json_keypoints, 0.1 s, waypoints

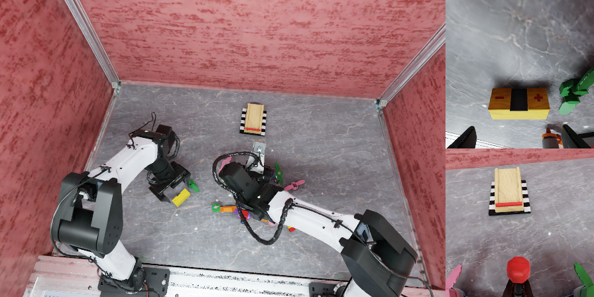R 366 -28 114, 86 -14 -50, -16 -99 0, 7. L 262 216 55, -22 -26 -94, 78 -63 -1, 75. Camera 25 54 827, 47 3 -88, 8 -100 1
{"right": {"points": [263.2, -12.0, 173.7, 368.2, -14.9, 114.1, 364.0, -41.5, 114.1]}, "left": {"points": [288.3, 247.3, 167.4, 298.4, 186.2, 54.2, 224.6, 246.2, 55.1]}}

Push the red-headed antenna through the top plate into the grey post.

{"right": {"points": [259.1, -12.6, 172.3, 361.1, -15.8, 108.3, 358.6, -35.6, 108.5]}, "left": {"points": [288.6, 247.1, 167.1, 298.4, 185.9, 53.8, 224.8, 246.8, 54.8]}}
